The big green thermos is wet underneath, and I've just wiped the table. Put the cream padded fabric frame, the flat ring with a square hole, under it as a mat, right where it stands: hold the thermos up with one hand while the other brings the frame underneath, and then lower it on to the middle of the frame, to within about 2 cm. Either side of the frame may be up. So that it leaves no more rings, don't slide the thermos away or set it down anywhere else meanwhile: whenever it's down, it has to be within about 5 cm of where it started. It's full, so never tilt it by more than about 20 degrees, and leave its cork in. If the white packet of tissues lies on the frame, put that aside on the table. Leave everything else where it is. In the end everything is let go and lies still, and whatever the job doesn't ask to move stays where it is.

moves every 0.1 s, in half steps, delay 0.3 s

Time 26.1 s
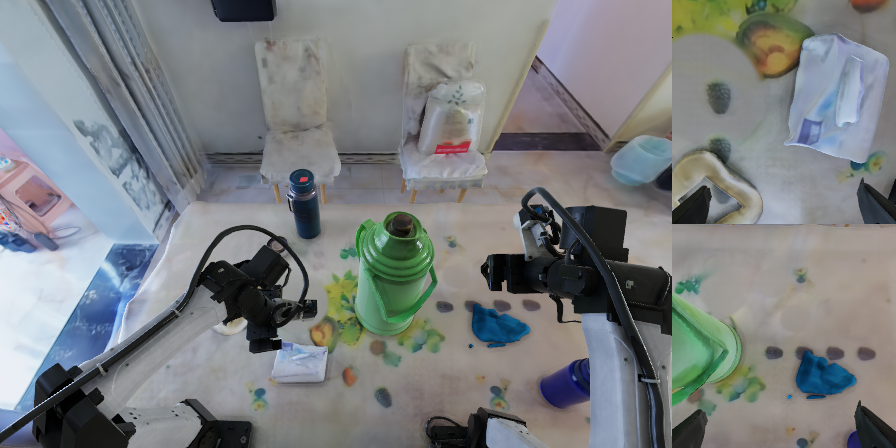C551 R578635326497578563600501504092 L459680319520598509512507401092

R442482483526484513500 L447514530499480476500
R446486484524486513500 L451518530499482476500
R446486488524486513500 L451524530499482474500
R445486490523486511500 L449530532501480474500
R449488494521488512500 L453534530499482474500
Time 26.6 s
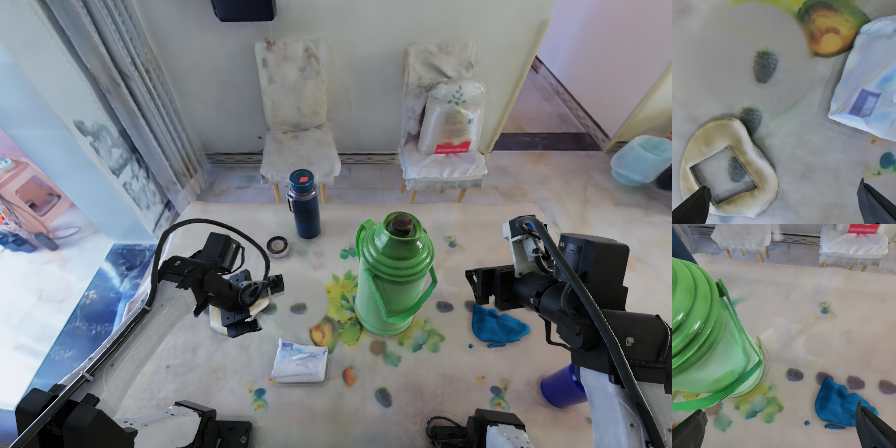C551 R567631323486563577599503516092 L444678328529594518532508406092

R455488495521490510500 L455546529497482472500
R460488499523494509500 L455552531497482470500
R460492505521494510500 L453556530497480470500
R462492506519494510500 L457560527497480470500
R465490510519496508500 L459564529497480470500
